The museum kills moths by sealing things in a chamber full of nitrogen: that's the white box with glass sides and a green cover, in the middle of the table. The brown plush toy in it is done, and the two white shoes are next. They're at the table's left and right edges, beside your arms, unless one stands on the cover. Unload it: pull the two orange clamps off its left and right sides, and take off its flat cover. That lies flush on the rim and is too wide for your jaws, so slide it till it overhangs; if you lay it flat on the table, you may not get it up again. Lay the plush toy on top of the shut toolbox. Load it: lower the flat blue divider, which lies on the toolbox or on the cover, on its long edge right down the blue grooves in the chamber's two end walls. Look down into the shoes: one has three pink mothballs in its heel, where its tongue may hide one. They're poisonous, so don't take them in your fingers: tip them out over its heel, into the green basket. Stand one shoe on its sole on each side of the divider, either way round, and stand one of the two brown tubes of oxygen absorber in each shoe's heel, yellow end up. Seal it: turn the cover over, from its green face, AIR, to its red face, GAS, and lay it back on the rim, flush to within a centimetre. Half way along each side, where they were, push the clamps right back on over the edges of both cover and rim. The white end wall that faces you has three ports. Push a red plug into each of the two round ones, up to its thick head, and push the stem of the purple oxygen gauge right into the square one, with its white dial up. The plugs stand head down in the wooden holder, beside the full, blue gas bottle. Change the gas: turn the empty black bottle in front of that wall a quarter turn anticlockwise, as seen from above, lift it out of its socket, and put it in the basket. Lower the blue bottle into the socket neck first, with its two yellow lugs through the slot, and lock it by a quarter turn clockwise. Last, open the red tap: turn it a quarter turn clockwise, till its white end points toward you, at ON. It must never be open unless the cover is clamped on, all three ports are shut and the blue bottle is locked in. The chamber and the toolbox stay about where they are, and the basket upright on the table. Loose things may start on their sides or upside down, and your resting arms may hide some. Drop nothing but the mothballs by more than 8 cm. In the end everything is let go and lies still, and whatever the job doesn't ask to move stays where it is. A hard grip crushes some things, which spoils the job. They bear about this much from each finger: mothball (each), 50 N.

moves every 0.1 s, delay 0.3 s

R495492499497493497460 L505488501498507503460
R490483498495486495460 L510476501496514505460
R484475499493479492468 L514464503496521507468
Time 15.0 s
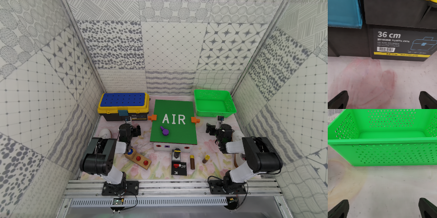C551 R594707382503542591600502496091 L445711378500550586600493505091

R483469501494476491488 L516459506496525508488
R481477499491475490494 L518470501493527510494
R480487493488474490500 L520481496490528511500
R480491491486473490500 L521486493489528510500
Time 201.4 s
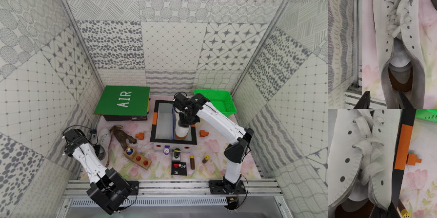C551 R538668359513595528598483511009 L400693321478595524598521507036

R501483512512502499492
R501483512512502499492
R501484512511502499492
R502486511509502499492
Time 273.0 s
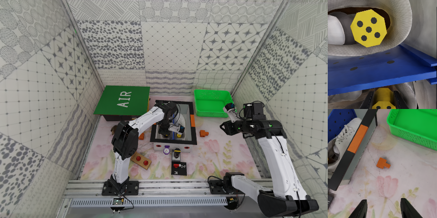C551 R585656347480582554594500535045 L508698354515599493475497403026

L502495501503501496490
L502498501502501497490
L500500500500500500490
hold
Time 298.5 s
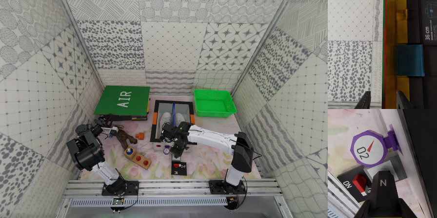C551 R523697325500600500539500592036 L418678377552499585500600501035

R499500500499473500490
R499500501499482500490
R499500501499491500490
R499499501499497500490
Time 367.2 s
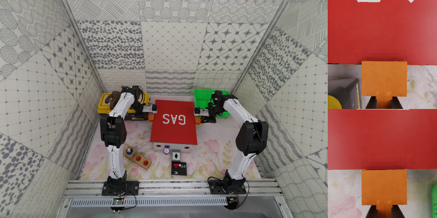C551 R566690376457590504506499600016 L474691382541591497494500400016

R476498502500498505490 L520495498500501491490
R471498501501497506490 L517495499500501491490
R468496502501496509490 L520494498500502491490
R467494502501496510490 L521494497500502490490
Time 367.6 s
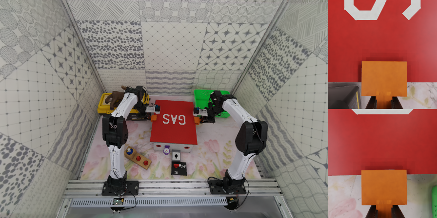C551 R565691375458591504507499600016 L479691381541591497493500400016

R471494503501497511490 L522493498500503490490
R471492504501497512490 L525492497501504488490
R471491504502496513490 L528491496501504487490
R469490504502496514490 L531490496501505486490
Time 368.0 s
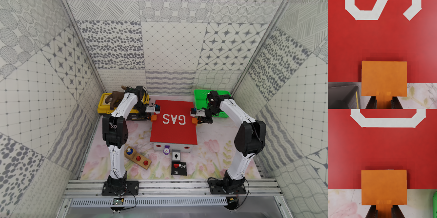C551 R561691375458591503505499600016 L479691381541591497494499400016

R467489504502495516490 L533489495500505485490
R466488504502495516490 L534489495500505484490
R464488504503494517490 L536488494500506483490
R463487504503494518490 L538487494500506482490
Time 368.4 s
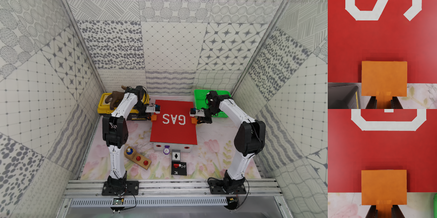C551 R560691375458591503505499600016 L479691381541591497494499400016

R463487504503494518490 L538487494500506483490
R463487504503494518490 L538487494500506483490
R463487504503494518490 L538487494500506483490
R463487504503494518490 L538487494500506482490
R464487504503494518490 L538487494500506482490
R464487504503494518490 L538487494501506483490
R464487504503494518490 L538487494500506483490
R464487504503494518490 L538487494500506483490
R471490504502495514490 L530490495501505486490
R477492504502496512490 L524492497501504488490
R481494504502497510490 L519494497501503490490
R485496504501498508490 L516495498501503492490
R488497504501498507490 L513496499501502493490
R490498504501499506490 L510497499501502494490
R493499504501499505490 L508498499501502495490
R495500504500499504490 L505499500501501496490
R498501504500500503490 L502500500501501497490
R499501504 L501500501501501498490
R499501504
R499501504 L502500502
R499501504 L502500502
R499501504 L502500502
R498501504 L502500501
R497501503 L502500501
R497501503
R497501503
R498501503
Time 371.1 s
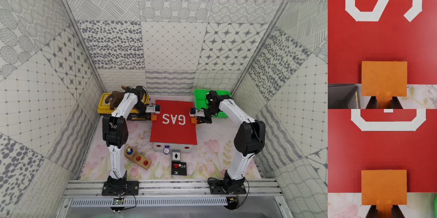C551 R560691375458591503506500600016 L479691381541591497494499400015

R499500502
hold
hold
hold
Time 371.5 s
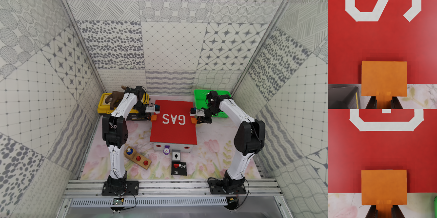C551 R560691375456590503506500600016 L479691381543590497493499400015

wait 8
R499500501501500499540 L501499500500500500540
R499500501501500499540 L501499500500500500540
R501501500500500498535 L501499499500499500535
R502503495497500498507 L499500497499499501507
R502503493496500498500 L498499497
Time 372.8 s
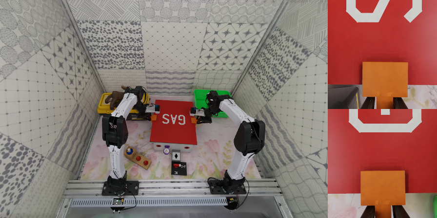C551 R559690377455589505506497600053 L479691382544590498493501400053

R502504492496500498500 L498497498
R502503493497500498500 L498497498
R501503493497500498500 L498497498
R501503493497500498500 L498497499
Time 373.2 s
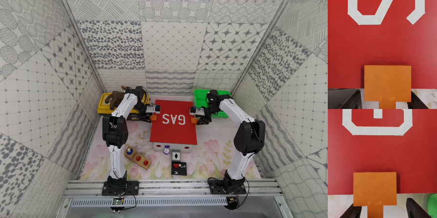C551 R559690378455589506506496600059 L480692382544590498493501400060

R501503493497500498500 L498497499
R510485493497501499500 L491481500
R521467494 L483464500
R526464493500508500500 L488458490502503502500
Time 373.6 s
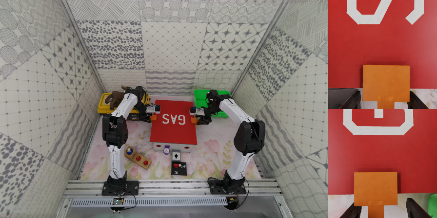C551 R559690377455589505505497600059 L480692381544590497494499400060

R527471489501514500500 L493465476501506503500
R524482481500517500500 L500476463499508505500
R521481481501519500500 L504479458500510506500
R521480486504520501500 L506482455502512507500
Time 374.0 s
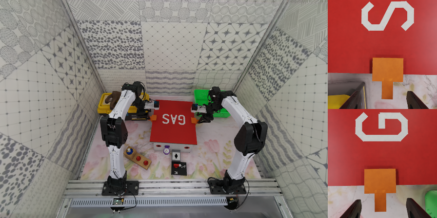C551 R561683376454589505507498600059 L478681381544590500494503400060

R522482490505522501500 L504487455502512508500
R523484491505522501500 L501494455502513509500
R522484492505523501500 L499500456503514509500
R522484493505522500500 L498504457504514509500
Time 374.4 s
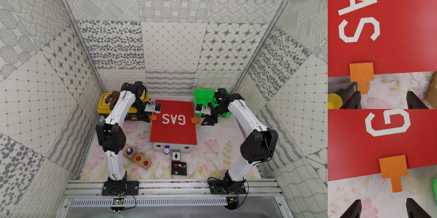C551 R565677368454588511524500597059 L481672367539592496483503401060

R522484493505523500500 L496507459505515509500
R524484493505524499500 L496510462506516509500
R525486493505524499500 L495512467506515509500
R526486493505524499500 L495516468507515509500
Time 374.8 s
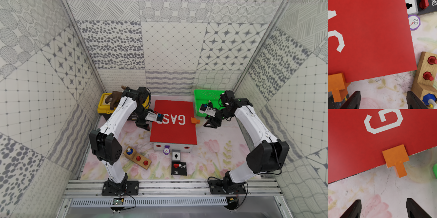C551 R567672362454586520541501591059 L482672351532595493469503405060

R526486493505525499500 L494519469507516509500
R525487494504524498500 L493520472507515509500
R526486493504524498500 L493522474507515508500
R527486493504525498500 L492526475508515508500
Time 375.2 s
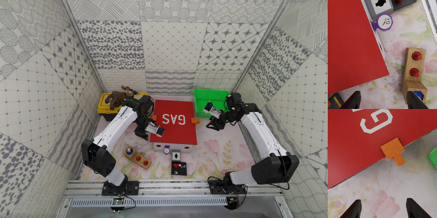C551 R571668358456585530558501582059 L481675336523597492454503411060

R527488492504524498500 L492527476507515508500
R526489490504524498500 L492530479507515508500
R526489490503525498500 L493532483508514508500
R526490490503524498500 L493534485507513508500
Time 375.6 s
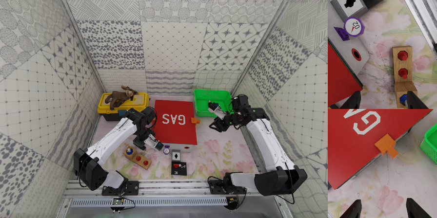C551 R574663354461584539572501570059 L479682324514599492441502420060

R524493495503520498500 L495525493506510505500
R522495496503518497500 L497522500506508504500
R522496498502516497500 L498521504506506503500
R521496498503515497500 L497523502505507503500
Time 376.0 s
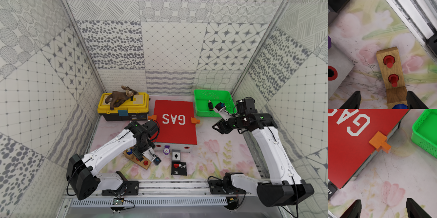C551 R577659349467582546582502556059 L477691316506600494430500429060

R520495498504514497500 L497520502504506503500
R519494499504513496500 L498516503504506502500
R519495500504512496500 L499514503504505502500
R518496501504511496500 L499513503504505502500
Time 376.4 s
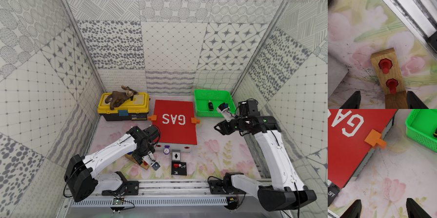C551 R579658348470583548587503549059 L476696315504600496427500432060

R517495502504510496500 L498512502503504502500
R517494501505510496500 L498512502503504502500
R517494502505510496500 L497512502503504502500
R516494503505509496500 L498509502502504502500
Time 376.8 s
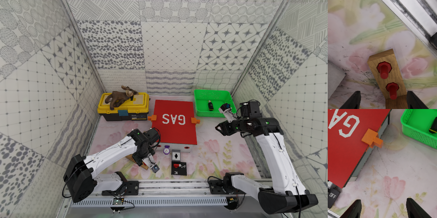C551 R580657346473583549590504543059 L476700314502600498425501434060

R515495504505507496500 L498507503502503502500
R514496505505506495500 L499505504502502502500
R514495505505506495500 L499505503502502502500
R514495505505506495500 L498505502501502502500
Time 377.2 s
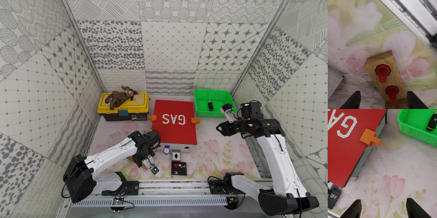C551 R581657345474583550591505540059 L476702314502600499424501435060

R512495505505505496500 L498505502
R508496505504503498500 L498504502
R505498505503502499500 L498503502
R502500503 L499502501
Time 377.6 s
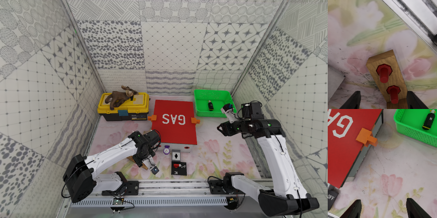C551 R582656345477583552593502538059 L476702314502600500423501436060

R500502502 L499502500
hold
hold
hold
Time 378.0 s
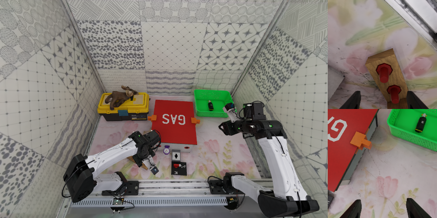C551 R584656347480581555594499535059 L475703315500600501422501437060

hold
hold
L500500500500500500474
L500500500500500500474
L500500500500500500486
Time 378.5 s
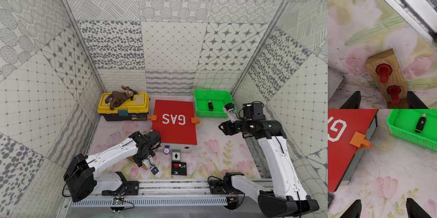C551 R584656347480581555594499535059 L475703315500600501422501437060

hold
hold
hold
L501505502501500499500
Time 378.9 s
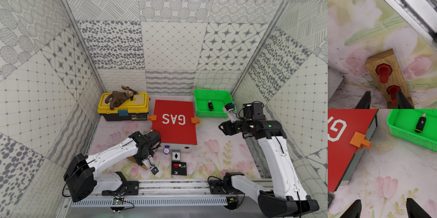C551 R584656347480581555594499535059 L475703315500600501422501437034

L502511504502500498500
L502515505
L503516505
L503514506
L503513505
L503510505
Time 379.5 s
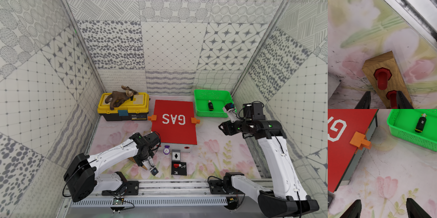C551 R584656347480581555594499535059 L475707314500600501422501438034

L503508504501499499500
L501508503
L500508501500499500500
L498508500
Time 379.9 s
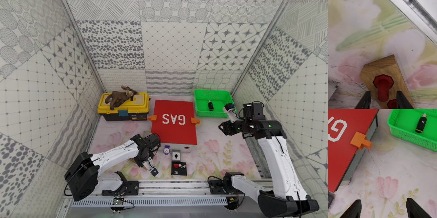C551 R584656347480581555594499535059 L475711315501600501422501438034

L499505500
L500503501
L501501502
L501500502
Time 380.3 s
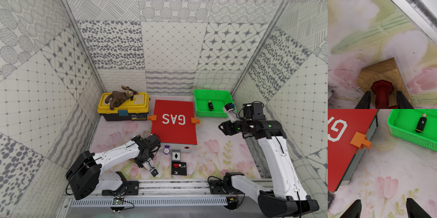C551 R584656347480581555594499535059 L475714314500600500422500438034

hold
hold
L500500501499499500466
L500500501499500500466
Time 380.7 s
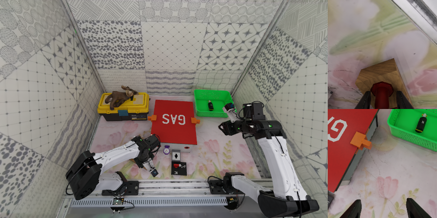C551 R584656347480581555594499535059 L475714314500600501422501438034

L500500500499500500486
L500499500500500500486
L500499500500500500486
hold
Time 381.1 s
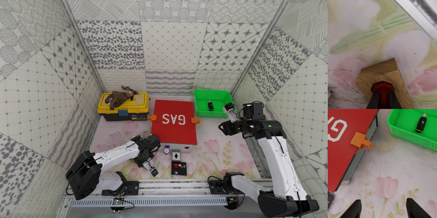C551 R584656347480581555594499535059 L475714315501600501422501437015

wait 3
R487499495506495501500 L500485500
R474498490512490502500 L500470500
R476497492511491502500 L501471500
R474491496515491503500 L500464500499494496490
R472490501518491504500 L498462498498489493490
R463494498520488504500 L501457499496483488490
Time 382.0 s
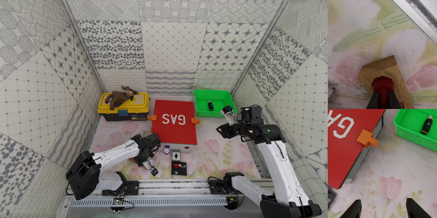C551 R578658342474578557590498544059 L475709315500600500422501437015

R463492497521489504500 L505458497495480485490
R464485499524490505500 L508462495492478484490
R465483501525492506500 L511464494491478483490
R465483502525492507500 L514464496491477482490
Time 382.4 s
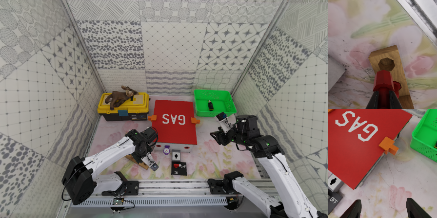C551 R569659338463570561583495555059 L474700317507600501430505429015

R465483502524493507500 L517463497491477481490
R465480502525493508500 L519462498491477480490
R464477501525493509500 L520461499490478479490
R465477501526493510500 L521460500489478479490
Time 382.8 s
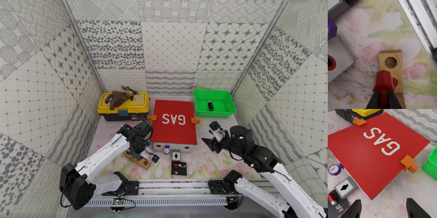C551 R555659332447553566570485569059 L476689318522597497451509413015

R464476500526493510500 L523459500489478479490
R464474498526492510500 L525459500488479479490
R463472497527491510500 L525460501487480478490
R462472496527491511500 L526460502486480478490
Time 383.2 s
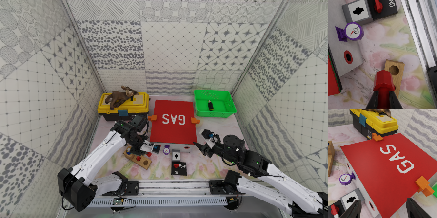C551 R543660328434538565560475576059 L480679319538592496473507404015

R461475495526490510500 L527460503486480478490
R460475494526490510500 L529458504485481478490
R460472493526489511500 L529456505485482477490
R462471490525488512500 L530457508486483477490
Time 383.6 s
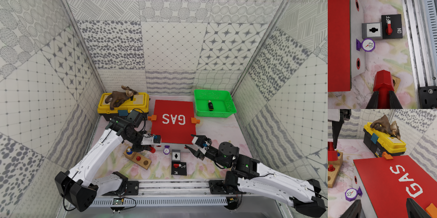C551 R532659325424523561552464578059 L485671320552585495491500400015

R467470489523489512500 L528461507487486479490
R472470489520490512500 L526464507489488481490
R482472492515493511500 L520471506493492485490
R491474495511496510500 L519473505495494486490
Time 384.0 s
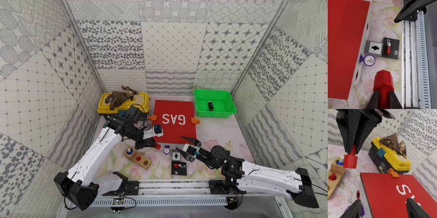C551 R519660322416509553542449575059 L491661321567574495510484402015

R497478497507498508500 L518475505496496487490
R498484498505499506500 L518475505497496488490
R499489499503500504500 L517475505498497488490
R499491500502500503500 L516476504499498489490
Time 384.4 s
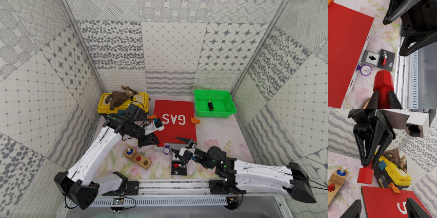C551 R514656320412500548540444572059 L495658323573568495517475405015

R499494500 L516476504500498489490
R499496500 L516477504500498489490
R499497500 L515477503500499489490
L513479502501500490490
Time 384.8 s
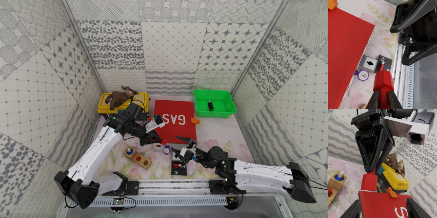C551 R514654320412495548542443571059 L497655324577564495521468408015

L511482501502501492490
L509483501503502493490
L508484501504502493490
L508484501504502493490
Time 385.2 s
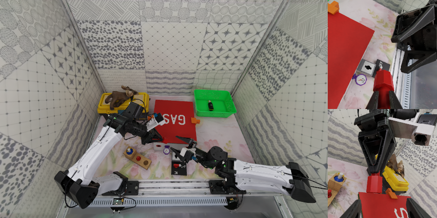C551 R514653320412495547542443571059 L499653324579561496522465409015

L508484501504502493490
L507486500504502494490
L505489500503501496490
L502494500502501498490
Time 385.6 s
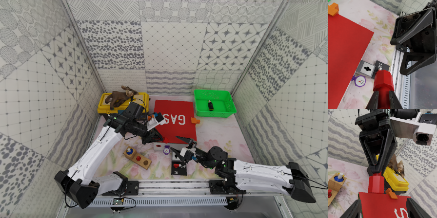C551 R514653320412495547542443571059 L500652325580559496521465409015

L500497499
hold
hold
hold
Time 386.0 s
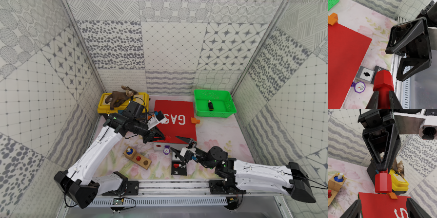C551 R514653320412495547542443571059 L501649325582556496519466408015

hold
R498501501
R495500502
R494500503
R494498503501501500500
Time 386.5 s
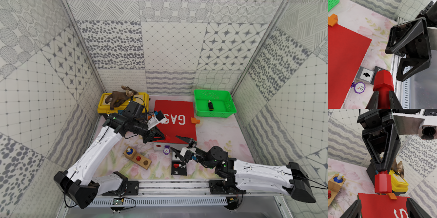C551 R514653320412494547542443571059 L501649325583556496519466408015

R494497504
R495495503
R495494504
R495492505
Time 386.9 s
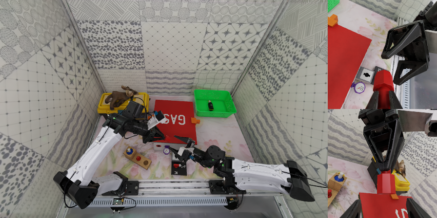C551 R511654321412497547540443571059 L501649325583556496518466408015

R495492505
R495492505
R495493506
R496493505
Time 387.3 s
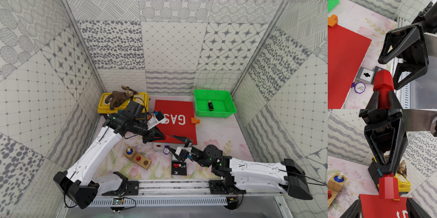C551 R509654322412497547540443571059 L501649325583556496518467408015

R496494506
R495494506
R496493506
R496494506501501501500
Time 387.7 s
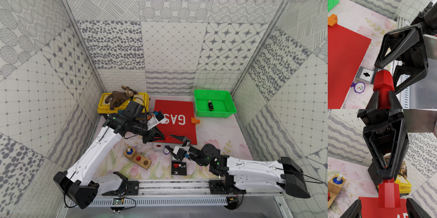C551 R507654322412497547540443571059 L501649325583556496518466408015

R496495507
R496496507
R498499506
R500498505
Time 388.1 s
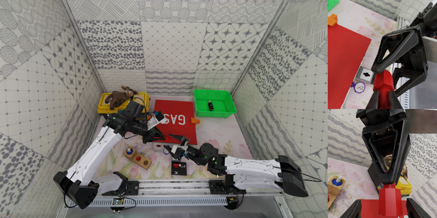C551 R505653323412497547540443571059 L501649324583556496518466408015

R502496505
R502496505
R502496505
R502496505
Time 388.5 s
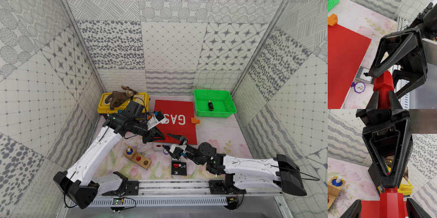C551 R504654323412498547540442572059 L501649325582556496519467408015

R502497504
R501498502
hold
hold
hold
